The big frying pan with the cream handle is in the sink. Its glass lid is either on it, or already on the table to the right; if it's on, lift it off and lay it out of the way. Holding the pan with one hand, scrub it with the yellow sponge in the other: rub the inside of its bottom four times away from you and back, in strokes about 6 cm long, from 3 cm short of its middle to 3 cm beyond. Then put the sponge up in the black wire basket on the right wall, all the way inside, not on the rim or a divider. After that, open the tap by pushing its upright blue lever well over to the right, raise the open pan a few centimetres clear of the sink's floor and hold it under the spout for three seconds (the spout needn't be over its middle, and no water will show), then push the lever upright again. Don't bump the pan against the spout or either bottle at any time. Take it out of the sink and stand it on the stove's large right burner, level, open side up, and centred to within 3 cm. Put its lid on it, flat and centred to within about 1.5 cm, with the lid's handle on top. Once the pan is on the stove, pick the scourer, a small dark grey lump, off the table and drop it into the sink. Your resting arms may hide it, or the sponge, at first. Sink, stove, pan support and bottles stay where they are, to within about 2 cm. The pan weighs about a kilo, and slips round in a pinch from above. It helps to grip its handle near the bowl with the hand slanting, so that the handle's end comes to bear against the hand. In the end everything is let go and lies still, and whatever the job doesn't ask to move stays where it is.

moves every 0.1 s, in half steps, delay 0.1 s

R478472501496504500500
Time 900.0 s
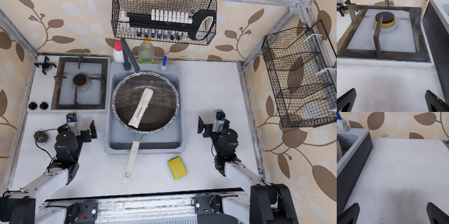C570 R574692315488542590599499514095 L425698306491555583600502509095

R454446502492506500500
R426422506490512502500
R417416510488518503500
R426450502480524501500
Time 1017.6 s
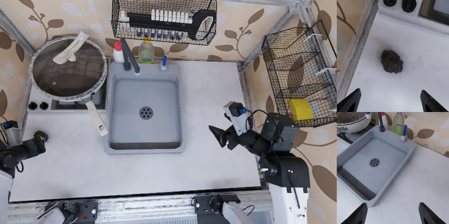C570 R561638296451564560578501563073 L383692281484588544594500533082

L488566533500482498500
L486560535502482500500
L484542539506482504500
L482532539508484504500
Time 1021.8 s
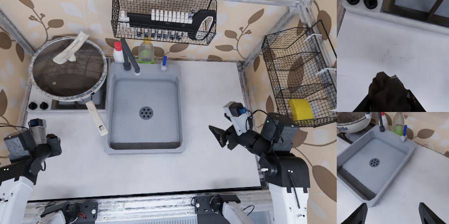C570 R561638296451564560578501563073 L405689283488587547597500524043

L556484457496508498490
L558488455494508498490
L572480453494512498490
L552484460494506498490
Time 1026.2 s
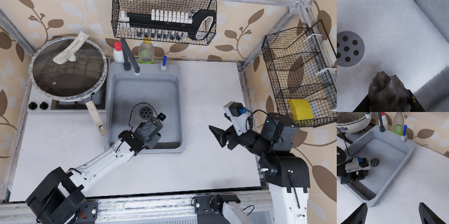C570 R561638296451564560578501563073 L506701298526590535579501438043

L509508518
L505512516
L505510516
L505502516502500494490
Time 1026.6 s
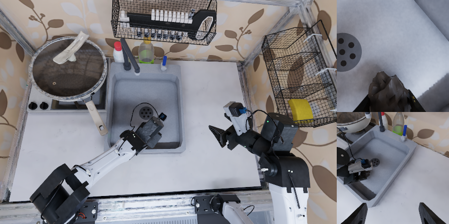C570 R561638296451564560578501563073 L507704299527590536579501438043

L505498514
L503494512
L502494510
L502496510
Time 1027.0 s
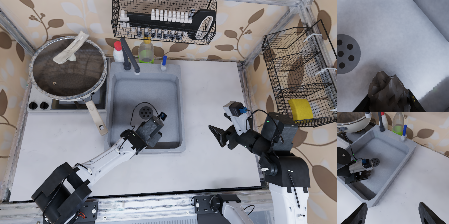C570 R561638296451564560578501563073 L507704300527589536579501438043

L502496510
L502496510
L502498506
L502498504
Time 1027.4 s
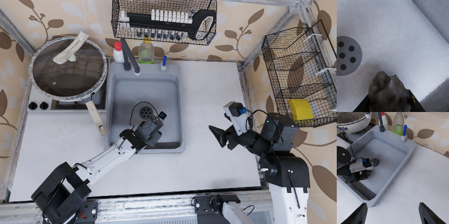C570 R561638296451564560578501563073 L507704301528589536579500438043

L502496502
hold
hold
L500498502502500500538
L500498502502500500538
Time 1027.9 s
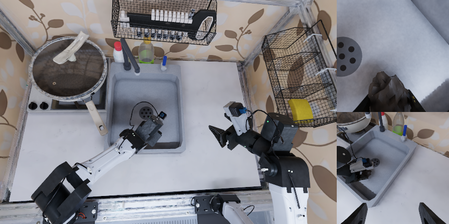C570 R561638296451564560578501563073 L507704301529589536578500438049

L500498502502500500525
hold
hold
hold
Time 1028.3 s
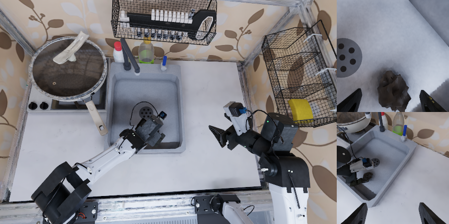C570 R561638296451564560578501563073 L507703301529588537578500438080

hold
L496456494
L495414488
L493374480
L491348470
L486350455
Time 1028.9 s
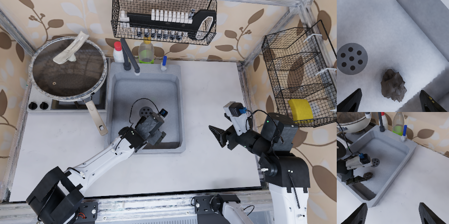C570 R561638296451564560578501563073 L508692301530588538578500438080

L479366441494500506500
L479424445490500510500
L478468455490498510500
L476502467490496510500
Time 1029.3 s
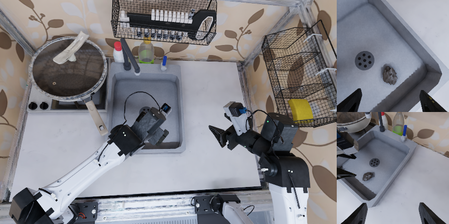C570 R561638296451564560578501563073 L508671298532586539577499437080

L481506473492496508500
L487502479496496504500
L491498484
L493498486
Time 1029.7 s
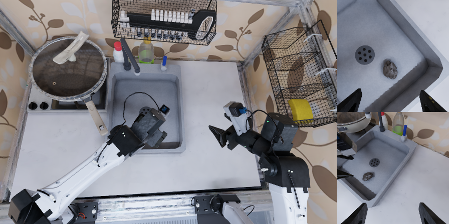C570 R561638296451564560578501563073 L506673296530588537578500437080

L494496490
L494498494
hold
hold
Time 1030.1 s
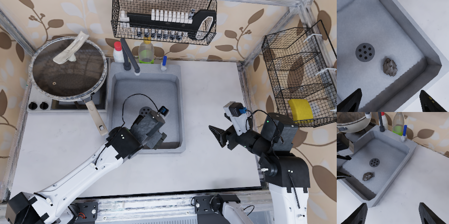C570 R561638296451564560578501563073 L505672295529588537579500438080

hold
hold
hold
hold
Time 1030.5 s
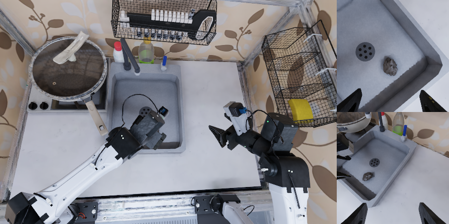C570 R561638296451564560578501563073 L505672294529588537579500438080

hold
hold
hold
hold
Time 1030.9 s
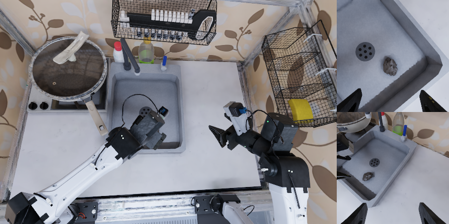C570 R561638296451564560578501563073 L505672294529588537579500438080

hold
hold
hold
hold
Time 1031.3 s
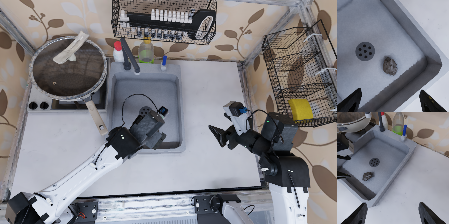C570 R561638296451564560578501563073 L505672294529588537579500438080

done
